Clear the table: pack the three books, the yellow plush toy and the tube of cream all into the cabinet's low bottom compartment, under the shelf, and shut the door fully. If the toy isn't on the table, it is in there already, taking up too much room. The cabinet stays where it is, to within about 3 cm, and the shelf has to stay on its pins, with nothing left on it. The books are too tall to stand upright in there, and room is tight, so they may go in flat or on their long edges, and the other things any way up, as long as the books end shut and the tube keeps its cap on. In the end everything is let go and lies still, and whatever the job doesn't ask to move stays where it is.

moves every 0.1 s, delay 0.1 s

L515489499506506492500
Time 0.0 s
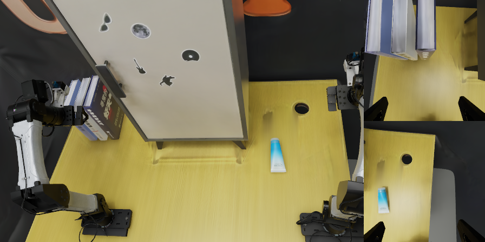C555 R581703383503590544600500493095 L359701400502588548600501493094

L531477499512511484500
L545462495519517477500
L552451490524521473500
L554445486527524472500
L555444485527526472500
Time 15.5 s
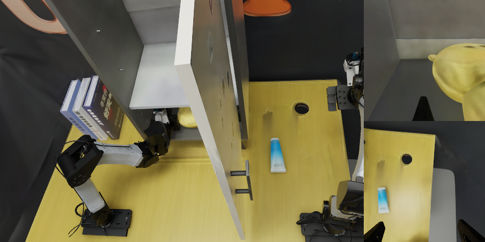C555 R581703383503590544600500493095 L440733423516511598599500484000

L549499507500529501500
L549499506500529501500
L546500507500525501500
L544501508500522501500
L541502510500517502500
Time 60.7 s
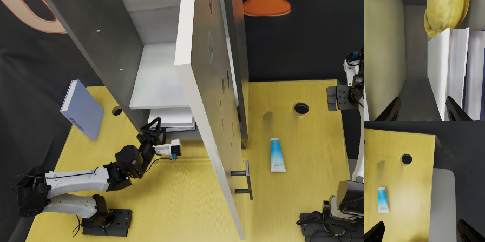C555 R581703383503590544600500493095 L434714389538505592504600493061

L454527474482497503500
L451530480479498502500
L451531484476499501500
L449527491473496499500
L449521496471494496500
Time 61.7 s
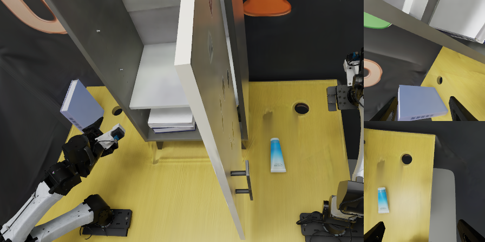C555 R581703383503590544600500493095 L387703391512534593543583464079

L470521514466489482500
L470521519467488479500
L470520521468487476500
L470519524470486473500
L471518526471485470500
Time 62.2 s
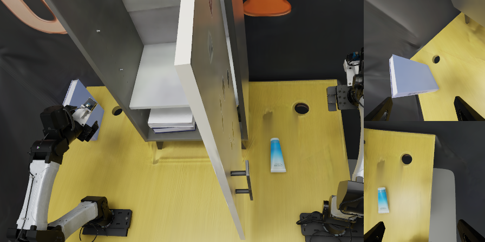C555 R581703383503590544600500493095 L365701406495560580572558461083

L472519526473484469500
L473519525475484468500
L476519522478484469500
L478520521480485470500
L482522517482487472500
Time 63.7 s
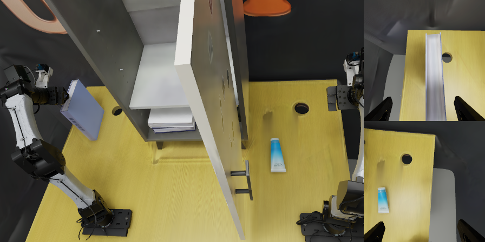C555 R581703383503590544600500493095 L332706433501583556599505491083

L512509495496502494500
L508508497497501497500
L503505499
L501504499
L501502500
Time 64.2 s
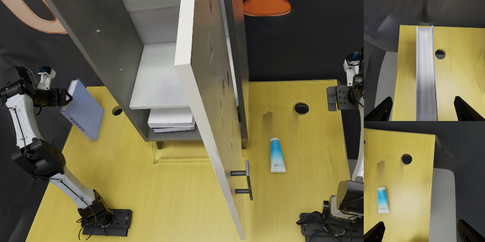C555 R581703383503590544600500493095 L334708431506584553600500490083

hold
hold
hold
L499498501
L499498501
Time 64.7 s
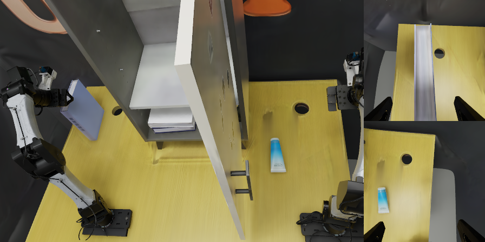C555 R581703383503590544600500493095 L335709431506585553599499490083

L499498501
L499498501
L498498501
L498498501
L497508511503499501500
L496517522505497502500
L498527525504497502491
L500527525504498502491
L500527522502499501486
L501531518499500500491
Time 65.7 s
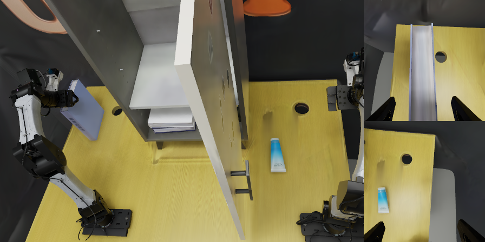C555 R581703383503590544600500493095 L336718437506584554600500491071

L499524512498500500495
L498516507
L497506504
L497502503
L498503502500499501460
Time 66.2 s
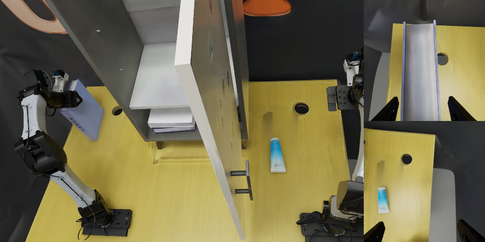C555 R581703383503590544600500493095 L336724440506584553599499490067

L498503501500499501460
L498503501499499501460
L499503500499500501468
L499503500499500501469
L499503500499500500469
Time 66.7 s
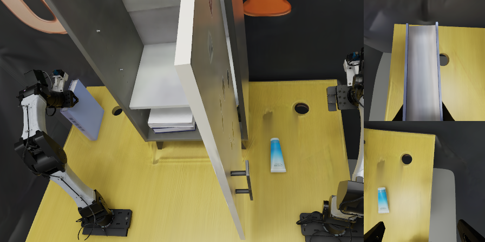C555 R581703383503590544600500493095 L336724440506584554600499491032

L500503500
L500503500
L500503500
L500503500
L500503500
L500503500
L500503500
L500503500
L500503500
L500502500
L500502500
L500502500
L500502500
L502491493497501500490
L503479487495502499490
L510468477495507502490
L518457467497511504490
L530451449500517508490
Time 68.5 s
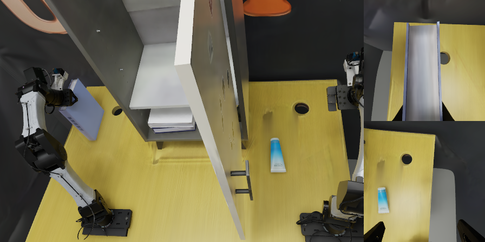C555 R581703383503590544600500493095 L336723440506587548599500487032

L539445438502522510490
L550444424505526511490
L554444419508529512490
L553447421512530513490
L550451425513530513490
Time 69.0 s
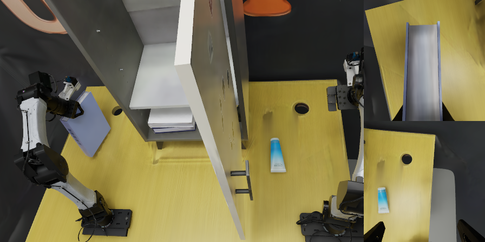C555 R581703383503590544600500493095 L354716414510593537590507458032

L547458428514530512490
L545465428513529511490
L544470429513528510490
L542473431512526508490
L540475439513525506490
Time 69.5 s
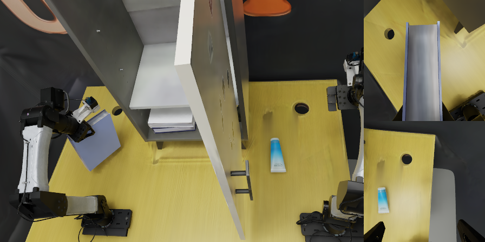C555 R581703383503590544600500493095 L375710386513593535564519426032

L538477446513523503490
L537479456514520500490
L536479463514517497490
L535478471516514494490
L535476476517512491490
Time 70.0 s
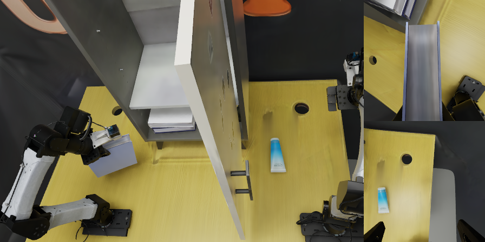C555 R581703383503590544600500493095 L395709365521593531528525407032

L534474480519510488490
L534472483521509484490
L534469486524507479490
L534467487525507474490
L533465488527506470490
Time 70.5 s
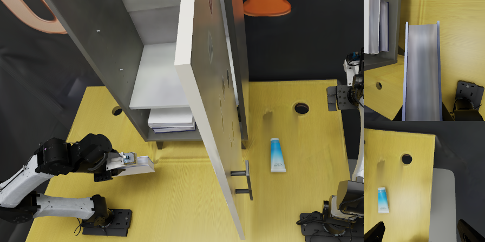C555 R581703383503590544600500493095 L410710350533588535499538407032

L533462489528505467490
L533459489530505463490
L534456490531504460490
L531455491533503458490
L529452492533501457490
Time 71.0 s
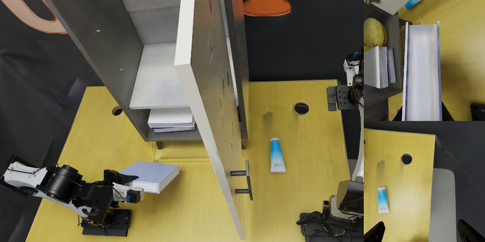C555 R581703383503590544600500493095 L422713335559567545482565427032

L524451496533498458490
L520449500532496459490
L513447506531492464490
L508445510529490468490
L502443515526487473490
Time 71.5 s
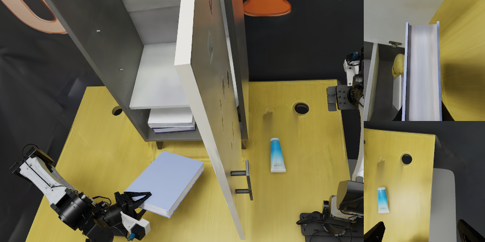C555 R581703383503590544600500493095 L431717325580534550487591460032

L498446519524486477490
L493447522521485481490
L490449523518484484490
L488450523513484487490
L487453523509484488490
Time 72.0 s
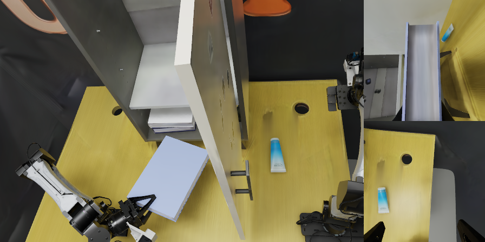C555 R581703383503590544600500493095 L435715325582510556491599495032

L487460523505485490490
L487468521503487491490
L488469518498489491490
L489471516495491490490
L490470515492492490490
